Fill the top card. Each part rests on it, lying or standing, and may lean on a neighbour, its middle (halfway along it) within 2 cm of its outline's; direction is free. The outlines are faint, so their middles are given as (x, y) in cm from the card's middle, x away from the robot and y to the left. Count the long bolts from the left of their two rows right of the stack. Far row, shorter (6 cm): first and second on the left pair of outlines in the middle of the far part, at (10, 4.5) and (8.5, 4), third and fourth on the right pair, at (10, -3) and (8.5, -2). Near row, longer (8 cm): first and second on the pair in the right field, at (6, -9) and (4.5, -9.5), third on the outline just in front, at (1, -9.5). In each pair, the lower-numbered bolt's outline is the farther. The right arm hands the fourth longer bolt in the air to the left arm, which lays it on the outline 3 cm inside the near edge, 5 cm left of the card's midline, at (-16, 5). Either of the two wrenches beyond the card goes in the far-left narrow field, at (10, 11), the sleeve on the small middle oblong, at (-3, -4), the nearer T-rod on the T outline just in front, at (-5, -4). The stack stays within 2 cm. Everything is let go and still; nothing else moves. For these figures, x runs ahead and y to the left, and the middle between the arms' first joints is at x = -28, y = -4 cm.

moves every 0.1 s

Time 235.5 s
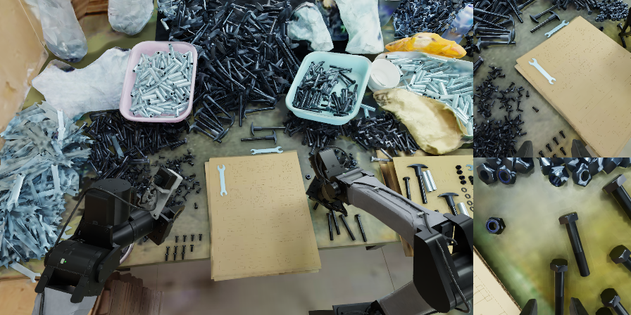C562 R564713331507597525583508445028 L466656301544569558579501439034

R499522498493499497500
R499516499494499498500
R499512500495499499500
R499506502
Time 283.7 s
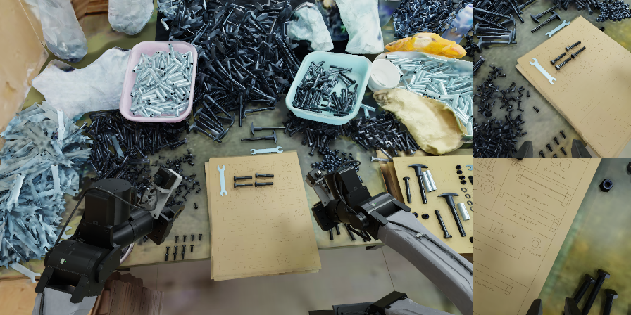C562 R557697313484593533592502539020 L466656301543569558580501440034

R537524484505551515500
R525523493503538511500
R518522498501528507500
R510515505501518503500
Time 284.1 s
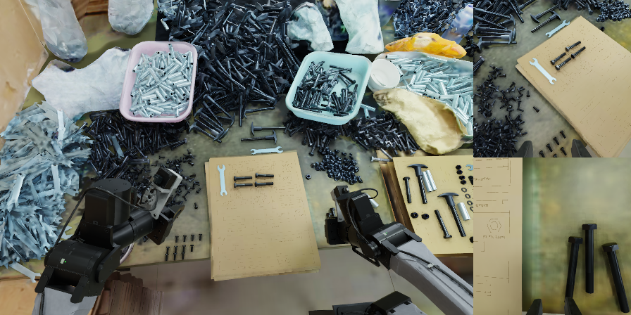C562 R566705306489592538599511503020 L466656301543569558580501440034

R506511507500511501500
R504507508500506500500
R503508506500504499500
R503507505500503498500
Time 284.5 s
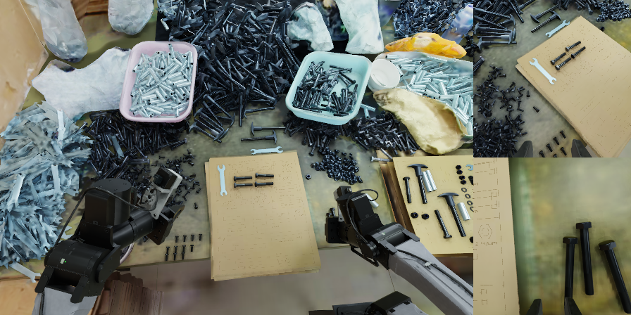C562 R566706307489592538599513497020 L466656301543569558580501440034

R502506505
R503506504
R502505504
R502505504
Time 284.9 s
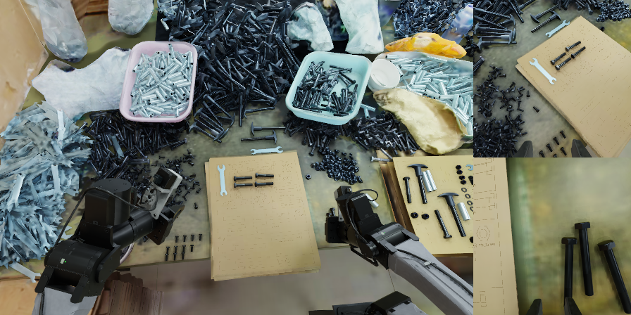C562 R567707307490592538599512496020 L466656301543569558580501440034

R502505504
R502504504
R501502502
hold
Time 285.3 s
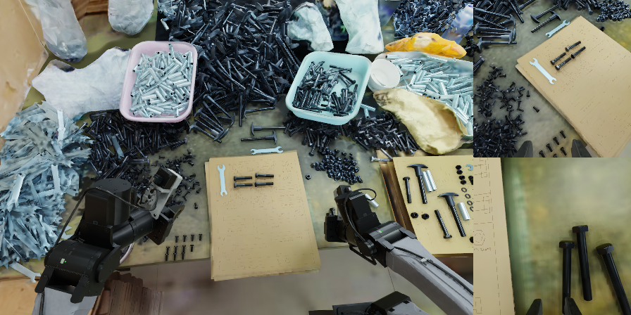C562 R567707308492592538599511495020 L466656301543569558580501440034

hold
hold
hold
R502507498497500499500
R503513496494500498500
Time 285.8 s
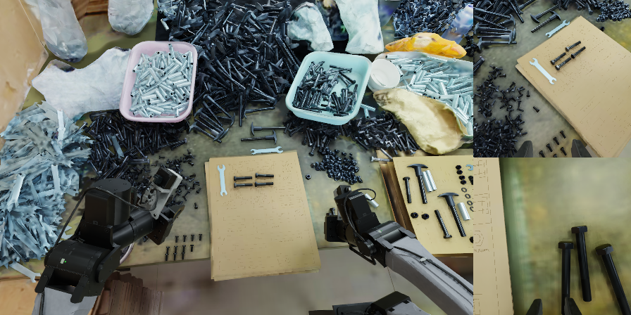C562 R567708308493592537599510495020 L466656301543569558580501440034

R505522492490500496500
R506527489488500495500
R506526488488500495500
R506524488488500495500
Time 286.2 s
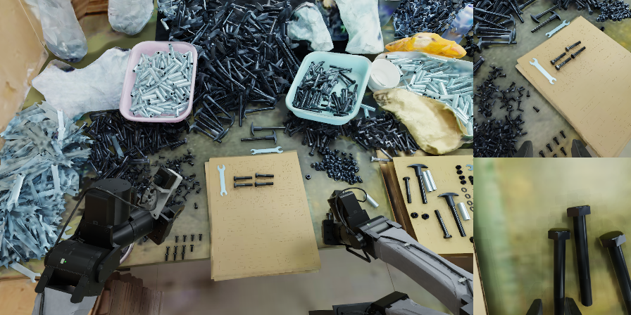C562 R569717305498597525600504494020 L466656301543569558580501440034

R505516492492500497500
R504510494494500498500
R502504497497500499500
R502504497
R502504497
R502504497
R502504497
R502504497
R502504497
R502504497
R502504497
R502504497
R502504497
R502504497
R502504497
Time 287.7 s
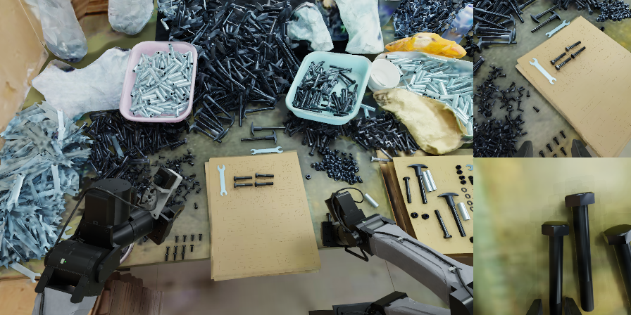C562 R569720303500598521600502494020 L466656301543569558580501440034

R502504497497500499480
R502504497497500499480
R502501495497500500492
R502501495497500500492
R502501495497500500492
R502501495497500500492
R502501495497500500492
R499492500501500502492
R497482505506499504492
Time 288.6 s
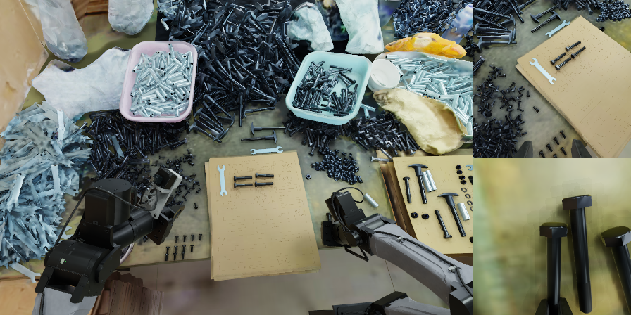C562 R570719304500598522600502493009 L466656301543569558580501440034

R494466511513499507492
R491452516519499510492
R487446519520492508492
R485445521518486505492
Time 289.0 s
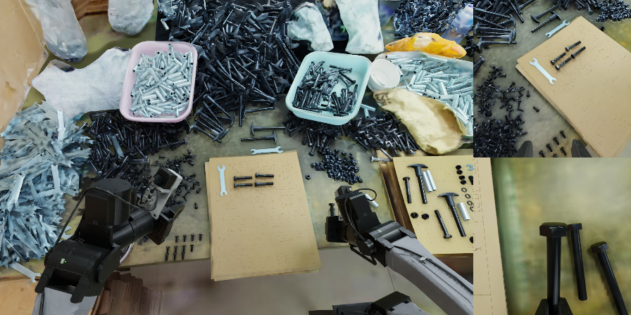C562 R568707308493592538599509496009 L466656301543569558580501440034

R477449529511469496492
R468449539507454489492
R460460548502439483492
R458475548498428478492
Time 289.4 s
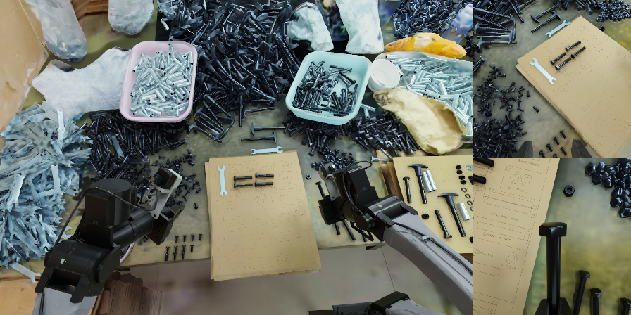C562 R559694322487591539594498535009 L466656301543569558580501440034

R458492544496422478492
R459500541496420480492
R463512533494424485492
R466521526493429489492
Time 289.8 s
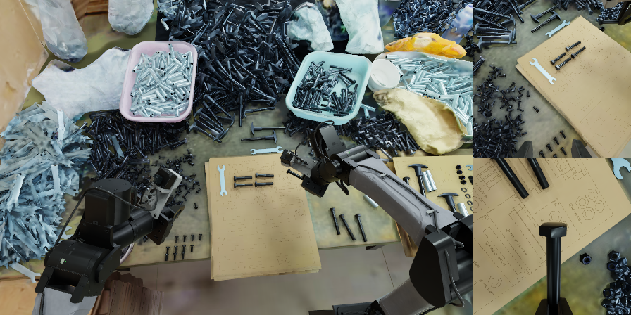C562 R548698338485596522546487588009 L466656301543569558580501440034

R474528514491442493492
R480531505490452495492
R487526496490467498492
R490521492491478500492
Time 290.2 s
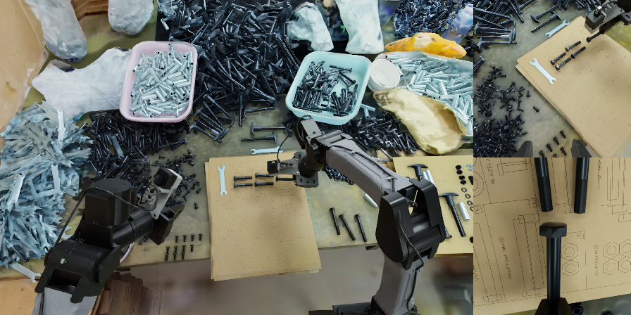C562 R544710342487599507506494600009 L466656301543569558580501440034

R493514490492487501492
R493510492493492501492
R493504494495494502492
R492501495496495502492
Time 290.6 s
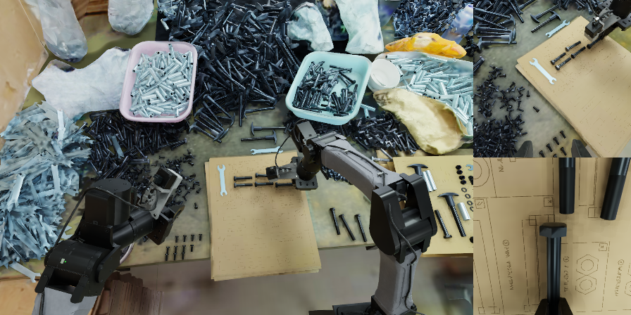C562 R544714340488599501500499600009 L466656301543569558580501440034

R492498495496496503492
R492497495496497503492
R492497495496497503492
R493497495496497503492
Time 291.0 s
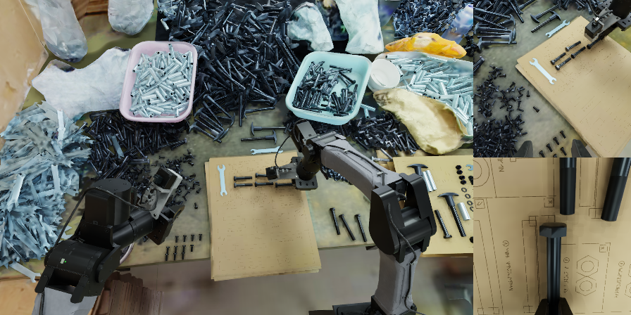C562 R544715340488599501500499600009 L466656301543569558580501440034

R493497495496497503492
R494498495497497502492
R496499495498498501492
R497499496
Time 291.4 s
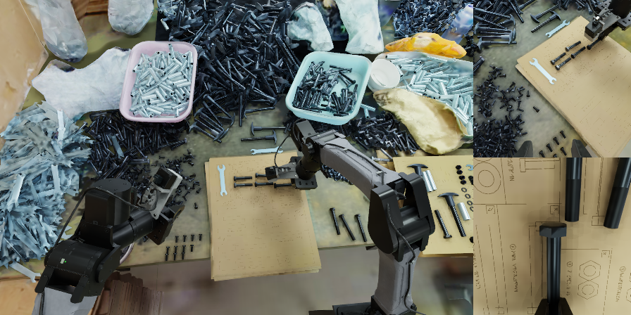C562 R543714340486599498498501600009 L466656301543569558580501440034

R499500498
hold
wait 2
R500500501500500500514
R500500501500500500512
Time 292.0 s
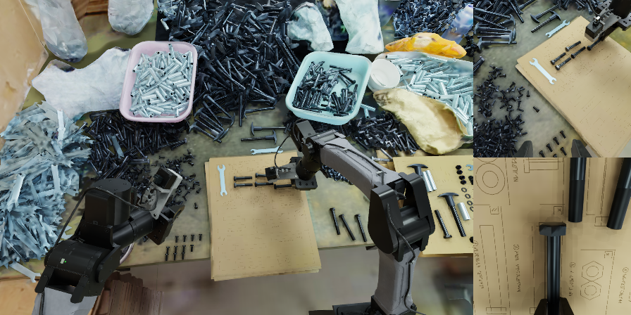C562 R543714339486599498498502600015 L466656301543569558580501440034

R499500501500500500509
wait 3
R500493501502500501500
R499485502504500502500
R498474504507500503500
R497464506509500504500
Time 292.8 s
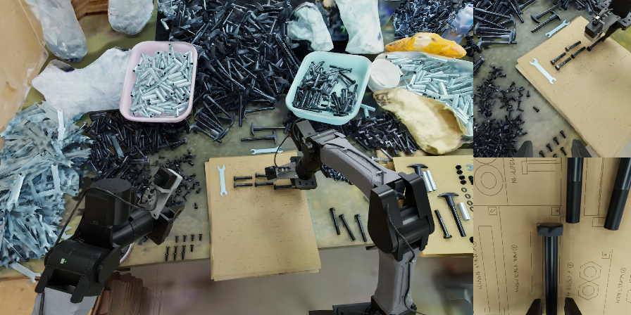C562 R543713340486599498498501600020 L466656301543569558580501440034

R502454504512506505500
R507448501513513506500
R522453490512530507500
R535464481510546507500
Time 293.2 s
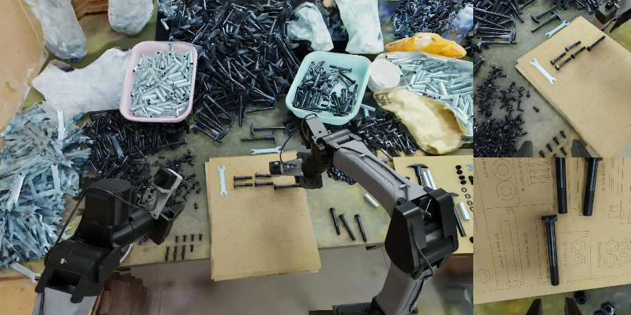C562 R545701336482598508510494599020 L466656301543569558580501440034

R547476473509563510500
R554481474511574513500
R553488476513578516500
R550493479515578518500
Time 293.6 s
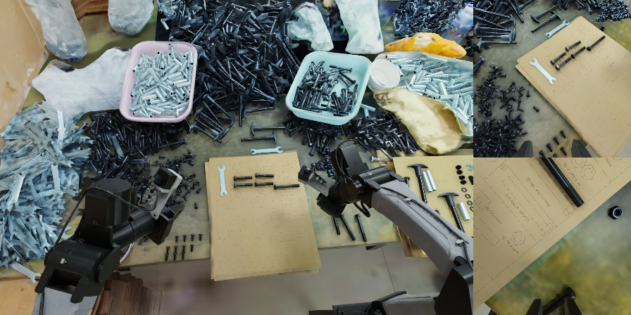C562 R560699320483596521568496573020 L466656301543569558580501440034

R542502485515571518500
R536509489513564517500
R527511498511550513500
R521512503509539509500
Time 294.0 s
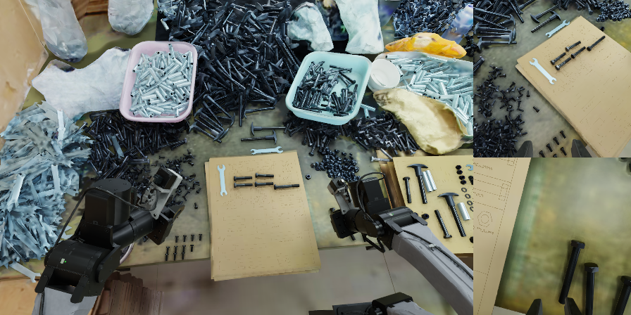C562 R570704311488594531596504527020 L466656301543569558580501440034

R514508510508526505500
R510505512507518502500
R508500514507512501500
R508500513507509500500
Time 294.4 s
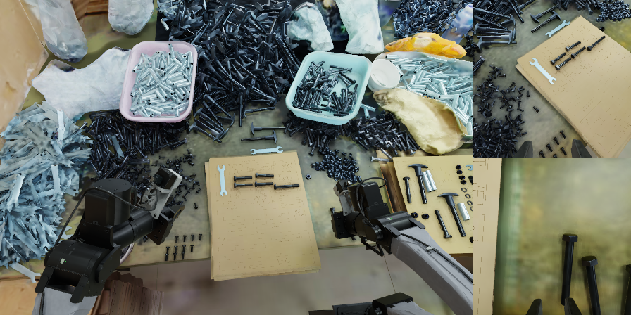C562 R571707310489594532599507514020 L466656301543569558580501440034

R508500512506507499500
R507499511507506499500
R507499511507506499500
R507498511507506499500
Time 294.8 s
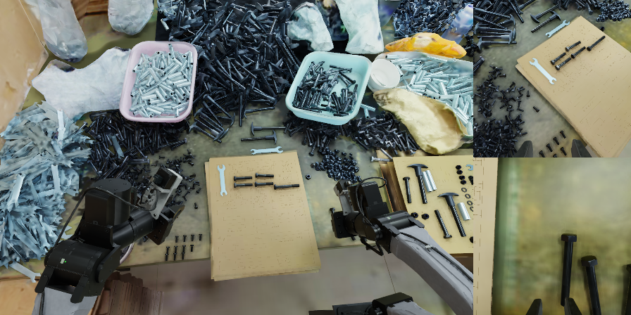C562 R572708311489594532599507512020 L466656301543569558580501440034

R507498511507506499500
R506498510507505499500
R504497508506503499500
R502496506504502500500
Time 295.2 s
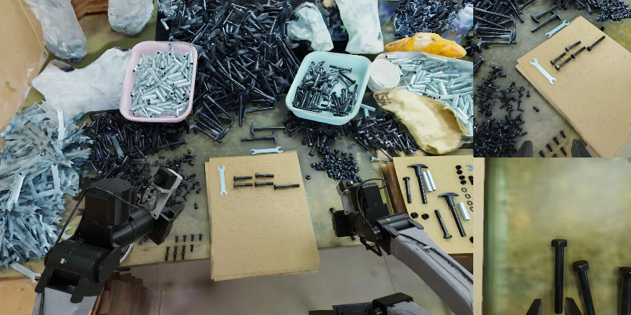C562 R573708312492593535600505508020 L466656301543569558580501440034

R501495505503501500500
R500496503
R499498501
R499498500
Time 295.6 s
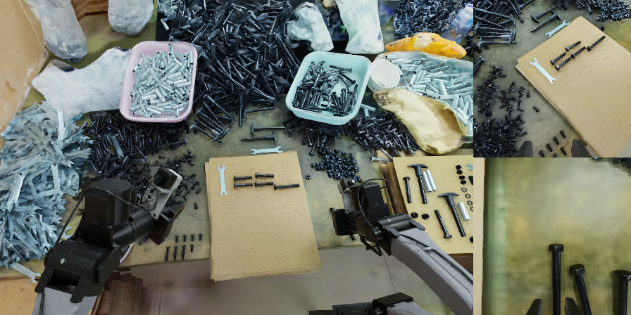C562 R574707313493592538600505507020 L466656301543569558580501440034

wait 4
R500507497497499499508
R500514495494499498508
R502523492489499497500
R503532488485499496500
